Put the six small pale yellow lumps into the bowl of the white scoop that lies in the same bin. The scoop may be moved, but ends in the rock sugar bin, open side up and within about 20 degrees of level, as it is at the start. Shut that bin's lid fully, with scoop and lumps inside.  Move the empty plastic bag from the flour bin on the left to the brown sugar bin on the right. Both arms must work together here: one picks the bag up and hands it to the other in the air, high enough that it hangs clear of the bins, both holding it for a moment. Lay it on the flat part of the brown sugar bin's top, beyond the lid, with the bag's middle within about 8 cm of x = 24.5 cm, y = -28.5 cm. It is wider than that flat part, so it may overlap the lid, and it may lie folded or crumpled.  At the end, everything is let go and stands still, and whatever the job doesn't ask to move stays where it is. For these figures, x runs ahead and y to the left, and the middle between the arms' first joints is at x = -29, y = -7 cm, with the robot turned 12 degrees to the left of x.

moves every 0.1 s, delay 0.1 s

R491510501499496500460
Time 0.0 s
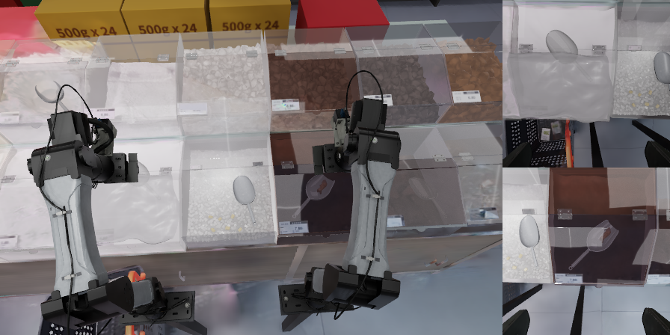C557 R550655353496589546600500508092 L415655347493587549600504507092

R482520503499493499460
R473529504498489499463
R470529502499488499480
R470528502499488498491
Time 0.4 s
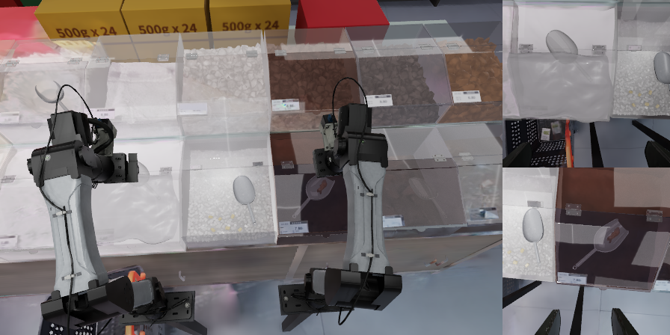C557 R543664355492590542598500519034 L415655347493587549600504507092

R480518500500493499500
R481519500500493499500
R478522502501492499500
R471528502499489499500
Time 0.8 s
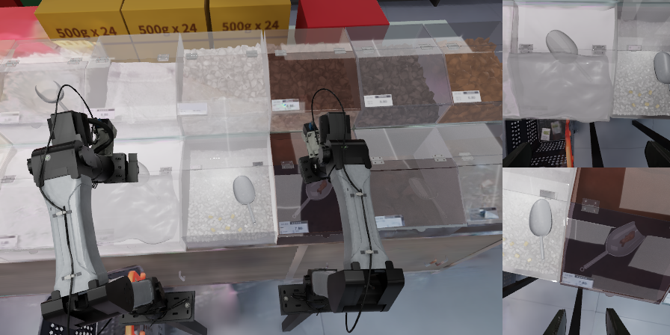C557 R535672356489591540596498529034 L415655347493587549600504507092

R479521500499492499500
R479521501499492499500
R476525503499491499500
R471532503498489499500
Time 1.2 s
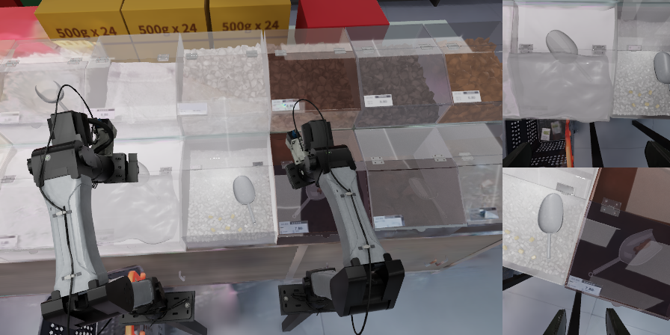C557 R528679356486591539592498538034 L415655347493587549600504507092

R479526502497492499500
R479527501497491498500
R476528503498490498500
R471534503497488498500
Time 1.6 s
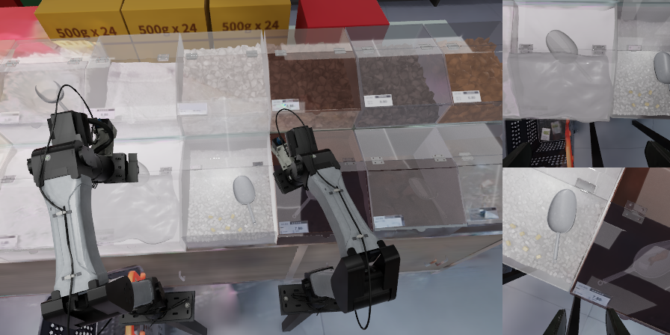C557 R519688358482592536587498549034 L415655347493587549600504507092

R479528501497491498500
R479527501497490498500
R476528502498489499500
R471534502497487498500
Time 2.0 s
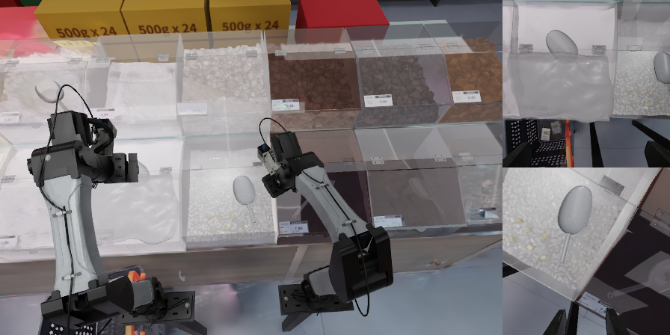C557 R512696359481593532583498556034 L415655347493587549600504507092

R479528499497490498500
R478527499498490498500
R475529501498489499500
R471535501497487498500
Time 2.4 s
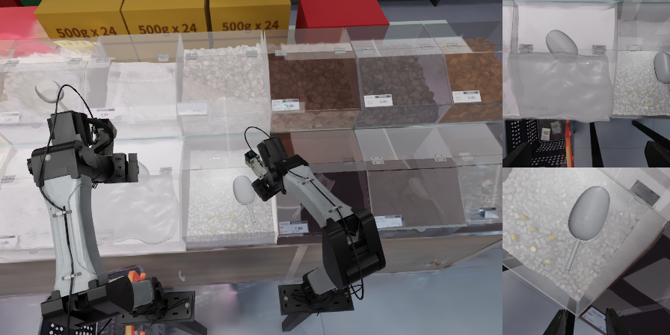C557 R503705361479593529575497566034 L415655347493587549600504507092

R479529498496490498500
R479528498497489499500
R476529500498488500500
R471537499497487499500
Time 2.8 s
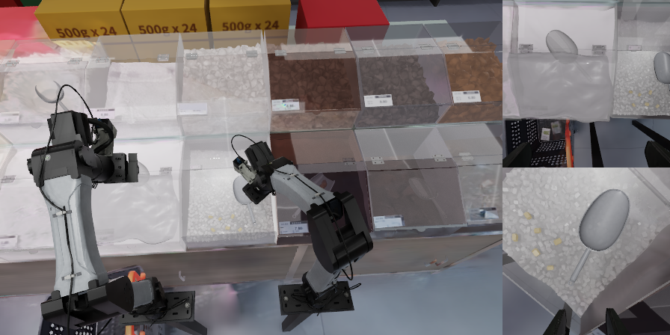C557 R496714362478594525568496573034 L415655347493587549600504507092

R479529495496490500500
R480529495497490500500
R478530498498490501500
R474539497496488500500
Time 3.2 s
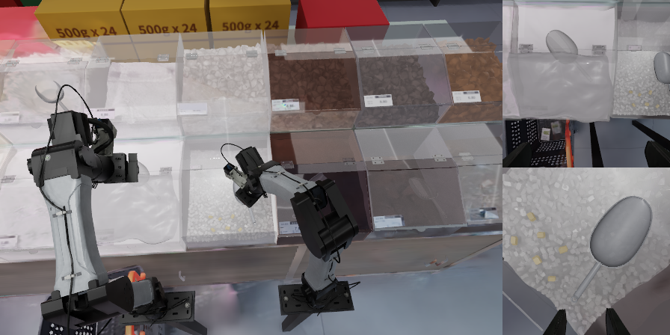C557 R490724363477595522561496579034 L415655347493587549600504507092

R476543495495488500500
R476540498497489501500
R477534500498490501500
R482523499499492501500
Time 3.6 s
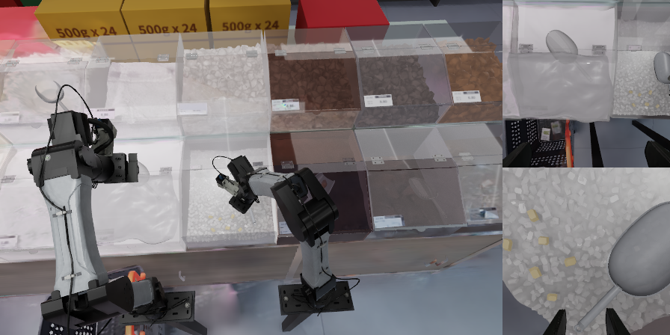C557 R484739362478596515553499585034 L415655347493587549600504507092

R483517501500494502500
R482513505501495503500
R483514503500495503500
R484513503500495503500
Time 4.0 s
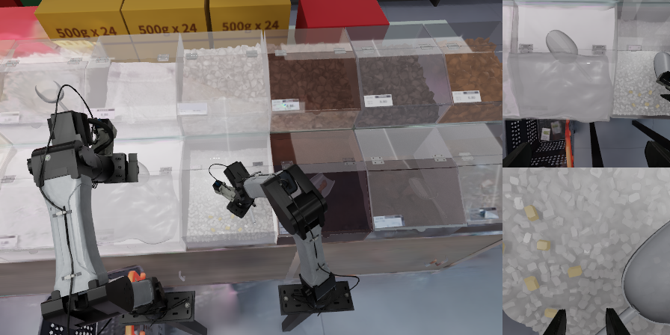C557 R482746361479597513550499587034 L415655347493587549600504507092

R485509504500495503500
R485506504500496503500
R485506504501496503500
R485505504501496503500
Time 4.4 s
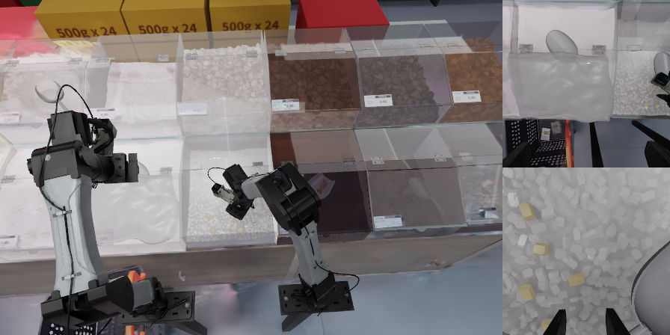C557 R481749362479597512548499588034 L415655347493587549600504507092

R486506503500496503500
R486505503500496503500
R487502504501497504500
R487500503501497504500
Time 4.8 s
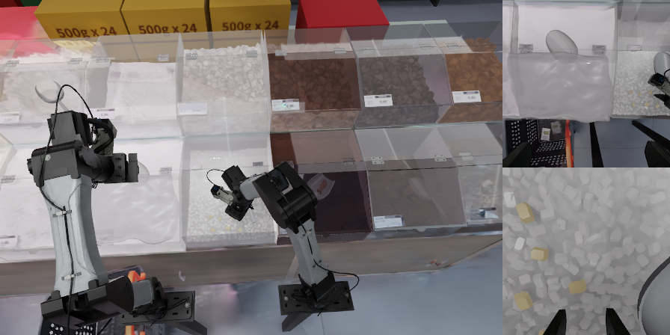C557 R480752362479597512547500588034 L415655347493587549600504507092

R488498503501497503500
R489499502500497503500
R489499502500498503500
R490499502500498503500
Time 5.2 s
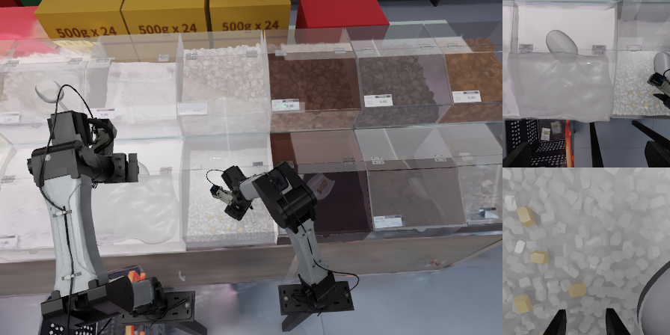C557 R479752362478597512546500589034 L415655347493587549600504507092

R492499501
R494499501
R496499501
hold
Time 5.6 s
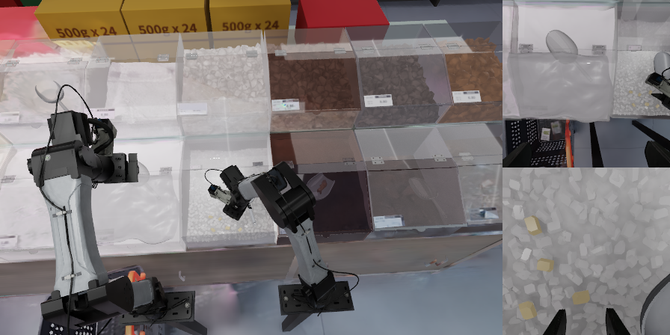C557 R477751362476596512545501589034 L415655347493587549600504507092

hold
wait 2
R501506499
R501511498
R503514495
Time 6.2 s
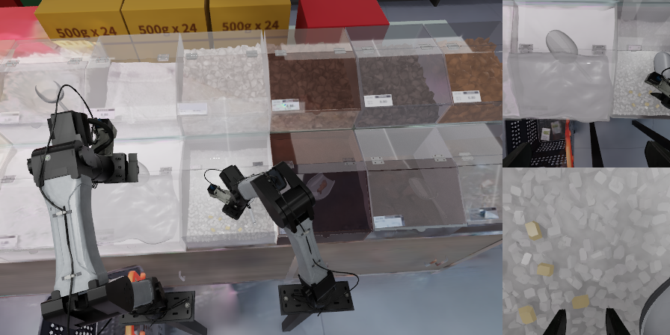C557 R476752363474596513545500589034 L415655347493587549600504507092

R505514491
R506514490
R507514488498500498500
R509516487497500497500
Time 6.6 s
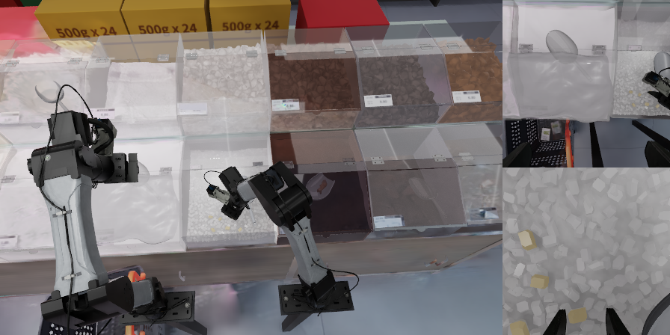C557 R475754364473595515544499590034 L415655347493587549600504507092

R510517487496501497500
R510515488497501497500
R509512489497501497500
R509508489497501497500
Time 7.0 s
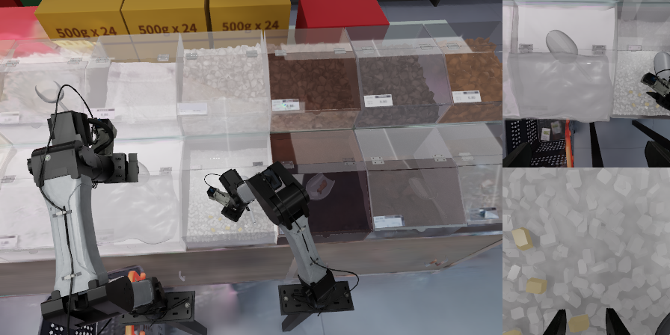C557 R475757364473595514544499590034 L415655347493587549600504507092

R509507489497501497500
R509507490497501498500
R509507490497501498500
R508506492498501498500
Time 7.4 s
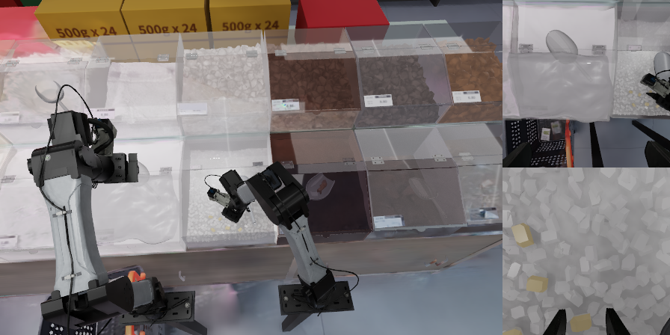C557 R476758362474596513544500590034 L415655347493587549600504507092

R505503495
R503501498
R502501499
hold
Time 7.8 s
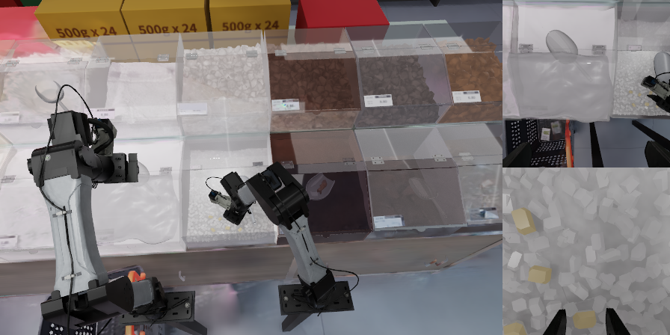C557 R477759361475596511544501590034 L415655347493587549600504507092

hold
hold
hold
R501499501500500500477
R501499501500500500476
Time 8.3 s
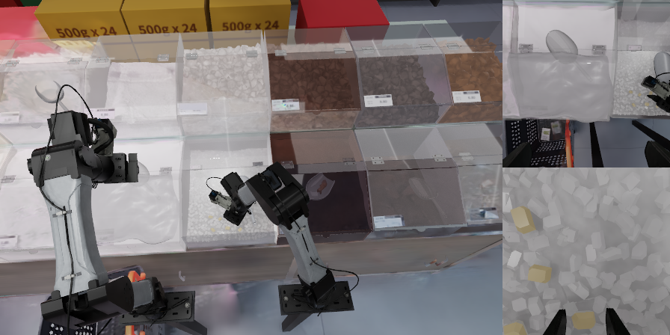C557 R477759360475596511545501590021 L415655347493587549600504507092

R501499501500500500489
R501499501500500499493
R501499501500500499493
R501499501500500500493
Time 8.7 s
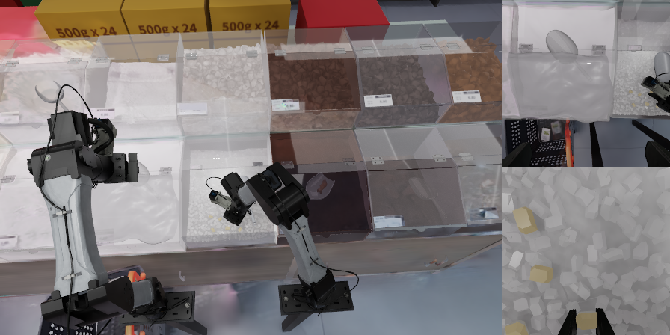C557 R477759360474596511545501590017 L415655347493587549600504507092

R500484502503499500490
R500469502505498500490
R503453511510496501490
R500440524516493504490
